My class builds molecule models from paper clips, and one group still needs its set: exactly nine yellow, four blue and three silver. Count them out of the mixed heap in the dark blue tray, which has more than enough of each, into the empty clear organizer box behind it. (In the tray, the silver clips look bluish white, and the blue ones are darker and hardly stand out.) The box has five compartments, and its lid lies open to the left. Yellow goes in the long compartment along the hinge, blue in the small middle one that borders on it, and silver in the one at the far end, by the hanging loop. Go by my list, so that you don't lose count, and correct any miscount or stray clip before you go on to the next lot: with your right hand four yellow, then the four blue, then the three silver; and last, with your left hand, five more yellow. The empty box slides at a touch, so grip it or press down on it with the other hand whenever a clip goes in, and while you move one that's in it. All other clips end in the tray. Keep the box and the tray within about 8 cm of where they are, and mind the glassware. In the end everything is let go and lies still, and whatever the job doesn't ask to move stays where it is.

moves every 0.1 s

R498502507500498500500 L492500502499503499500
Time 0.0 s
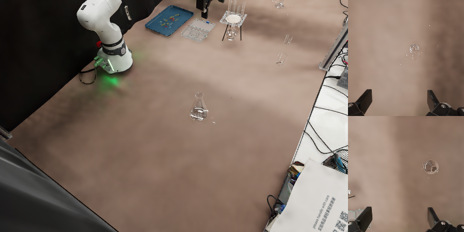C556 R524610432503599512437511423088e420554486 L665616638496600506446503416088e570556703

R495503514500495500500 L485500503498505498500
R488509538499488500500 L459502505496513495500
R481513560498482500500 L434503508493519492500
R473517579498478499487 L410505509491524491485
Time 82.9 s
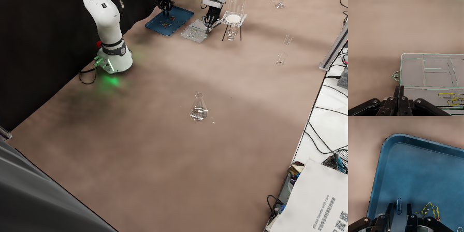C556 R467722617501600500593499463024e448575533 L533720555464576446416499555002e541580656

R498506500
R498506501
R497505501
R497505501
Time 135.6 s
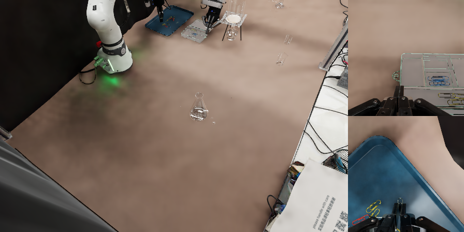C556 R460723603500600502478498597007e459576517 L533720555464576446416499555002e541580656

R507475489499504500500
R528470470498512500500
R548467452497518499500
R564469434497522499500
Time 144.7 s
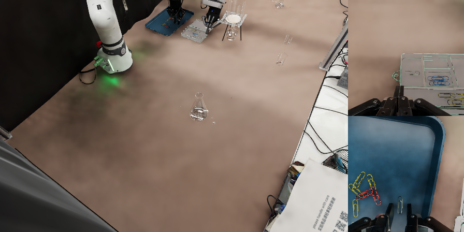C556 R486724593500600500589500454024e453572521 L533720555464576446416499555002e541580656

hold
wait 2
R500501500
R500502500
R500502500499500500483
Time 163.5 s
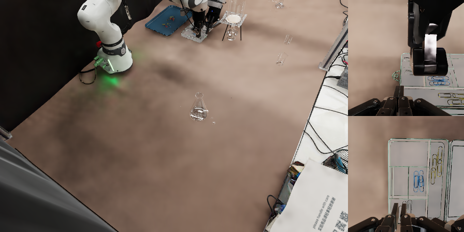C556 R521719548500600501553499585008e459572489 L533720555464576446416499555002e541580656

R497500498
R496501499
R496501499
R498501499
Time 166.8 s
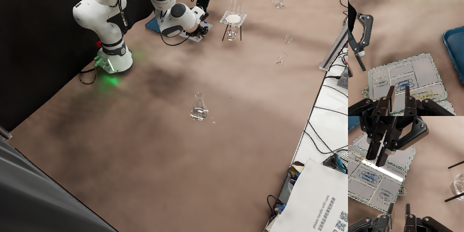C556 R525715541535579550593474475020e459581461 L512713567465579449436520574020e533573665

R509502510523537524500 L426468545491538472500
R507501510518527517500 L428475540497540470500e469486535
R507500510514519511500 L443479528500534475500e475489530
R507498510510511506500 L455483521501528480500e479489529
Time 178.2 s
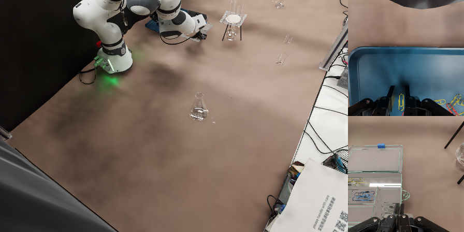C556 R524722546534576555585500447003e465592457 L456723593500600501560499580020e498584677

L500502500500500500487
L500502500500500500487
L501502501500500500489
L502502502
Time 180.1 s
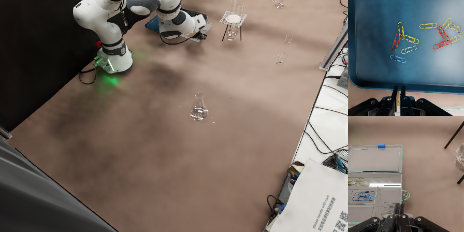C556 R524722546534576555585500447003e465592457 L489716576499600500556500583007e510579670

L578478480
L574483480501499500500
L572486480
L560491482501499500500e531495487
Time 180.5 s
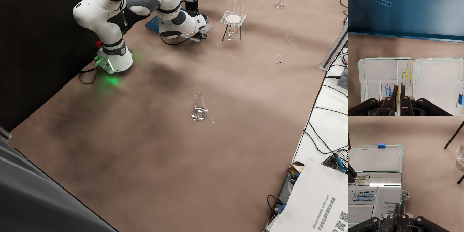C556 R524722546534576555585500447003e465592457 L513716568499600501554500584007e519579664

L549496483e526500486
L529498488
L515499492
L504499495
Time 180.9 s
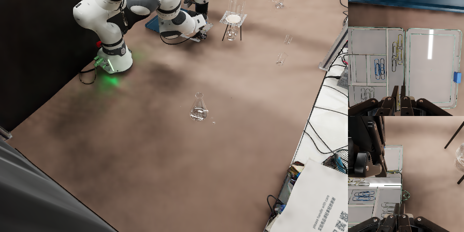C556 R524722546534576555585500447003e465592457 L524718566497600502553500585007e524580660

L498498497
L498496496
L500495495
L501494496
L501494496
L501494496
L501494496
L501494496
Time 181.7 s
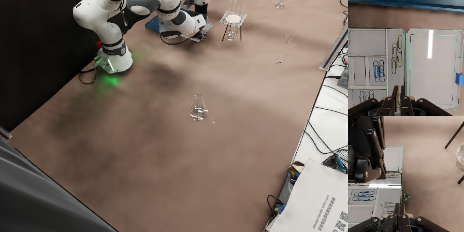C556 R524722546534576555585500447003e465592457 L523719566497600502553500585007e524581660

L501494496
L501494497
L501495498
L501496500
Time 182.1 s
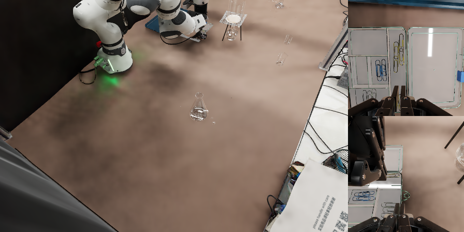C556 R524722546534576555585500447003e465592457 L523719565499600501555500584007e524581660

L501497501
L501497502
L501497502
L501497502
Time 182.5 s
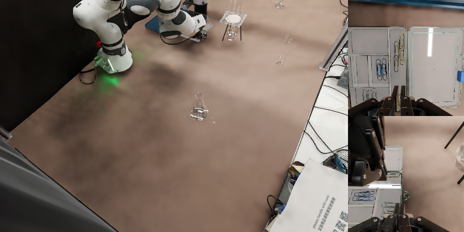C556 R524722546534576555585500447003e465592457 L523719564499600501554499584007e524581660

L501497502
L501497502
L501497502
L500497502
L500498502
L499498502
L500499503
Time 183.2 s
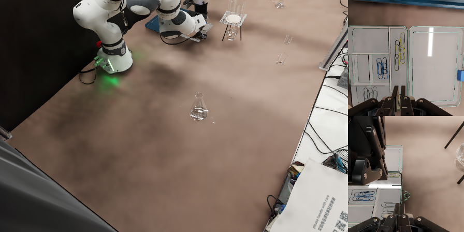C556 R524722546534576555585500447003e465592457 L523718564499600501554500584007e524581660

L500499503
L500500503
L500500503
L500500503501500500517
L500500503501500500517
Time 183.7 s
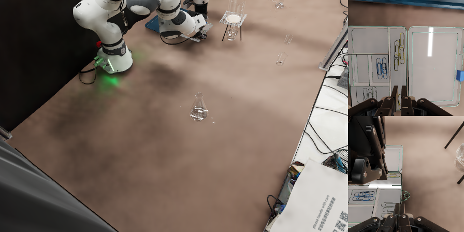C556 R524722546534576555585500447003e465592457 L523718565499600501554500584015e524580660

L500496502500500500515
L500493501
L495489503
L491487505500499500500
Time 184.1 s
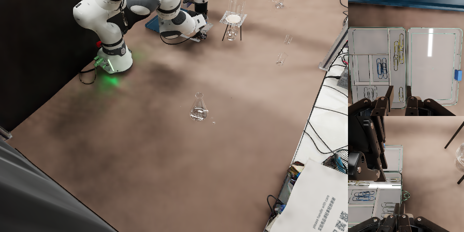C556 R524722546534576555585500447003e465592457 L523716565499600501554500584024e524579661

L471486515500497500500
L452486523500496499500
L436489531500495499500
L428491536500495499500
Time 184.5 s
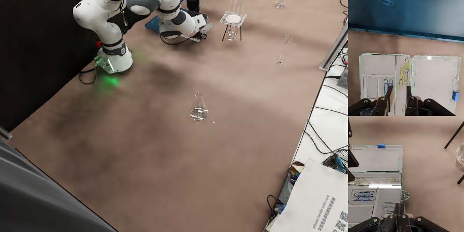C556 R524722546534576555585500447003e465592457 L509712571499600501550499586024e521576666

L427495537500495499500
L430498535500494499500e484494519
L433502533499494499500e485497515
L433504531499494500500
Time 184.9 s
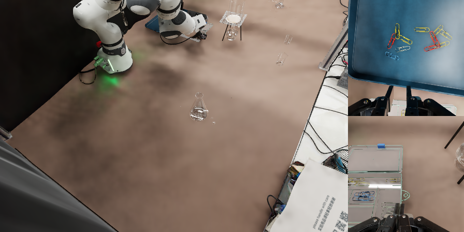C556 R524722546534576555585500447003e465592457 L486712582500600502545498589024e514574673

L433508530499494501500
L433512528498495501500
L443518522498495501500
L452525514498496500500
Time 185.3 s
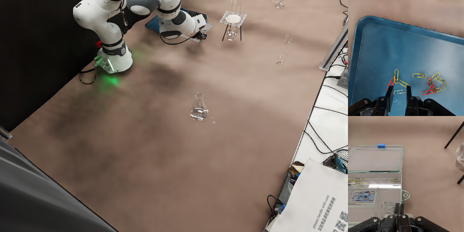C556 R524722546534576555585500447003e465592457 L467713593499600503541497591024e510574676

L470527503498497500500
L483526494498498500500
L490521487498498500500
L491516485498498501500
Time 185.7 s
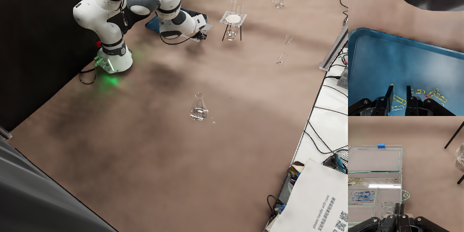C556 R524722546534576555585500447003e465592457 L463717596500600503540497592024e507576677

L491512485498498501500
L491510486498499502500
L491510486498499502500
L492510487498499502500
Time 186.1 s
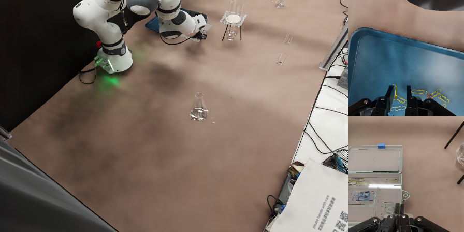C556 R524722546534576555585500447003e465592457 L462717595500600502540498592024e506577676

L492510489
L493509493
L495506496
L497502499
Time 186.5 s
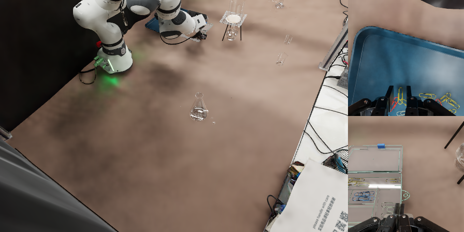C556 R524722546534576555585500447003e465592457 L461720592500600501538499592024e504580675

L498499501
L499497502
L500496502
L501497502
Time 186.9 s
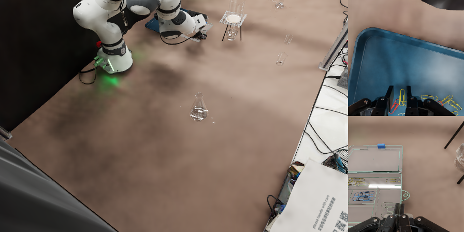C556 R524722546534576555585500447003e465592457 L460721592499600501538499592024e504580674

L501497503
L501497503
L501497503
L501497503
L501497503
L502499503
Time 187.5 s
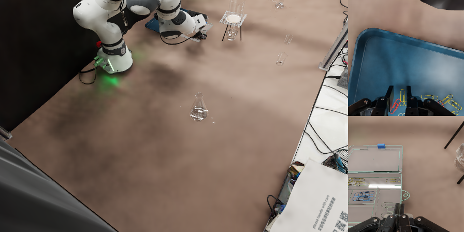C556 R524722546534576555585500447003e465592457 L460720592499600501539500592024e504580674

L502501503500501500500
L503504503
L503507503
L502507502
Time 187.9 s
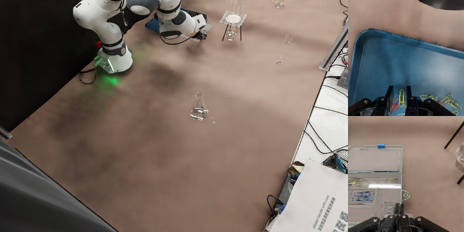C556 R524722546534576555585500447003e465592457 L460721593499600501540499592024e504580674

L502508502
L502508501
L502508500
L502508500
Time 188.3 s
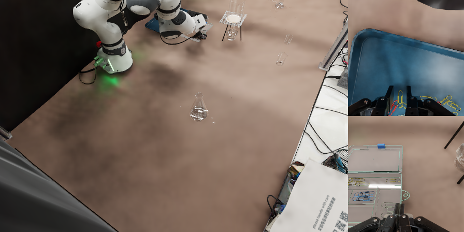C556 R524722546534576555585500447003e465592457 L460721593498600502540499592024e504580674

L501508499
L501507499
L501507499
L501507499
L501507499
L501507499
L501506498
L500505498
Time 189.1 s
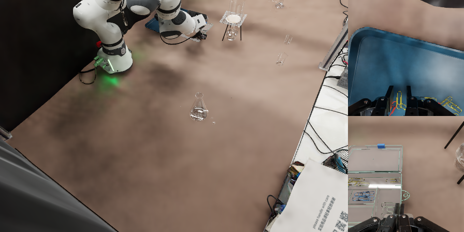C556 R524722546534576555585500447003e465592457 L461723593499600501540499592024e504580674

L500503498
L499501498
L499499498
L499499498
L499499498
L499499498
hold
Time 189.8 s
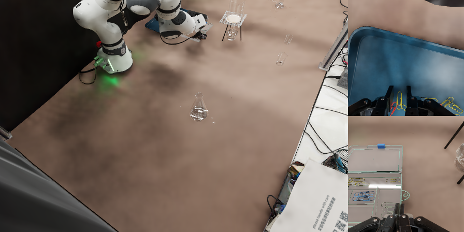C556 R524722546534576555585500447003e465592457 L461723593499600501540500592024e504581674

hold
hold
L500502500
L501503500
L501503500500500499483
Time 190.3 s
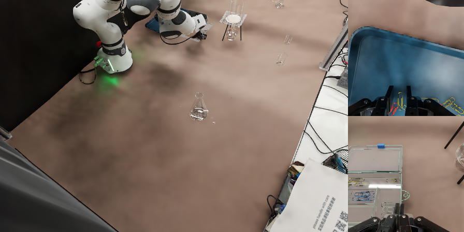C556 R524722546534576555585500447003e465592457 L461723593499600501540500592023e503581673

L500502500500500499483
L501502501500500499485
L501502501
L501502502
L501502502
L501499502
L501496502
L501490502
L501484502
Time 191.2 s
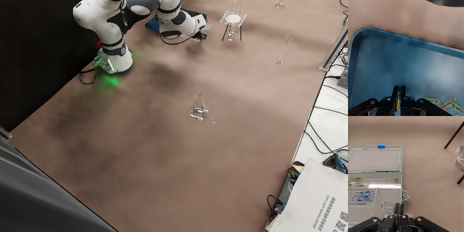C556 R524722546534576555585500447003e465592457 L460723592499600501540500592007e503581673

L505479500
L509473498501501499500
L532467489501503500500
L553462480501505500500
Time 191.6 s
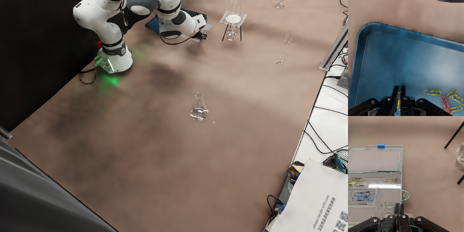C556 R524722546534576555585500447003e465592457 L463720589499600500541500591007e505580673

L574463471501507500500
L587467469501507500500
L591475469501507500500e551479487
L590481471501508500500e549484485
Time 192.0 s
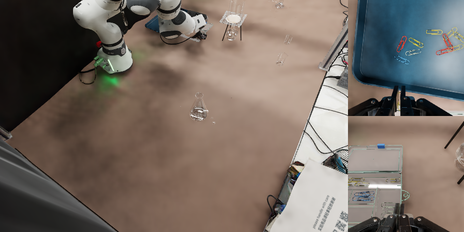C556 R524722546534576555585500447003e465592457 L488714576500600500546500589007e514577669

L585487473502508500500
L580491474502508500500
L565497478501507500500
L551502480501506500500
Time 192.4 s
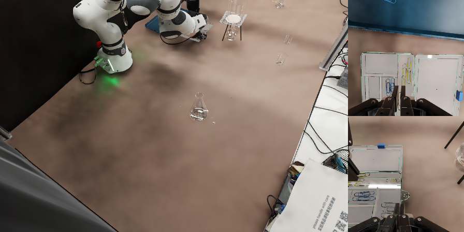C556 R524722546534576555585500447003e465592457 L514714567499600501552500586007e525577663

L528506487501504500500
L512508492501503500500
L500508497
L496506498
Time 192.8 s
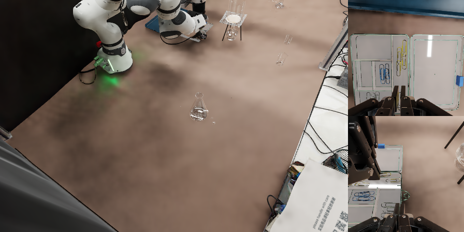C556 R524722546534576555585500447003e465592457 L520717565499600502554499584007e527579660

L497504498
L499501497
L500499497
L500497497
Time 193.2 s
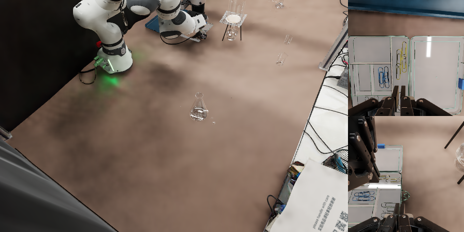C556 R524722546534576555585500447003e465592457 L519719566500600503554498584007e527580659

L500496497
L500496497
L500496497
L500496497
L500496498
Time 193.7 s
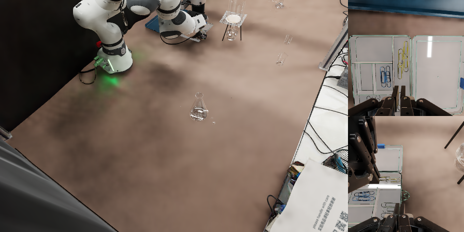C556 R524722546534576555585500447003e465592457 L519719565499600502554499584007e527580659

L501497500
L501497501
L501498502
L501498502
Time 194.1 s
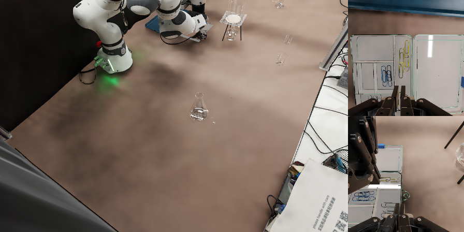C556 R524722546534576555585500447003e465592457 L519719564499600502554499584007e527580659

L500498502
L500498502
L500498502
L500498502
L500498502
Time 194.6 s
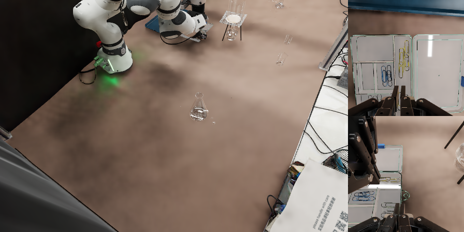C556 R524722546534576555585500447003e465592457 L519718564499600501555499584007e527580659

L500498502
L501499503
L501500503
L501500503
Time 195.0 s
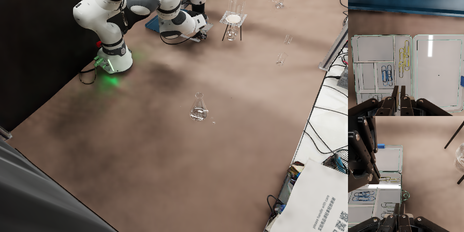C556 R524722546534576555585500447003e465592457 L519718564499600501555499584007e528580659

L501500503
hold
hold
hold
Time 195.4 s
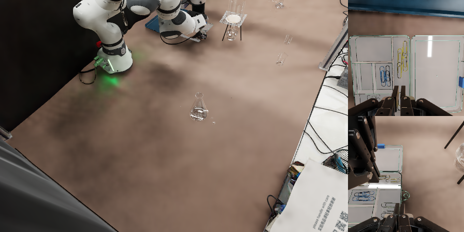C556 R524722546534576555585500447003e465592457 L520718565499600502555499584007e528580659

hold
hold
L499500499500500500517
L499500499500500500517
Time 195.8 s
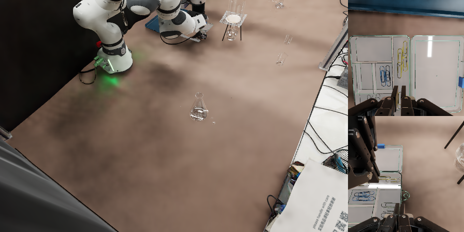C556 R524722546534576555585500447003e465592457 L520718565499600502554499584015e528580659

L499497499500500500515
L500493499
L495490503500504500500
L491487507500507500500
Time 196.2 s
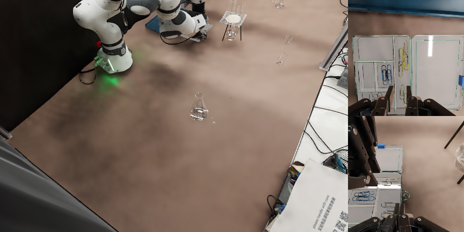C556 R524722546534576555585500447003e465592457 L519716565499600501555500583024e528579660

L471485523500518500500
L453485538501529500500
L436488551501538500500
L429491557500542500500
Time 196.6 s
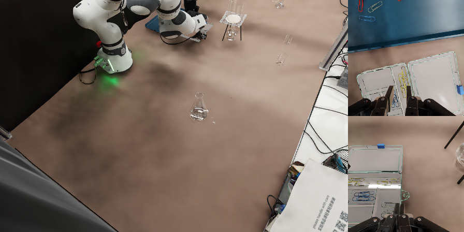C556 R524722546534576555585500447003e465592457 L505713574500600502576499565024e527574665

L428496558500544500500
L431501558500544500500e494487520
L435507554500544500500e493493513
L437511551500543501500
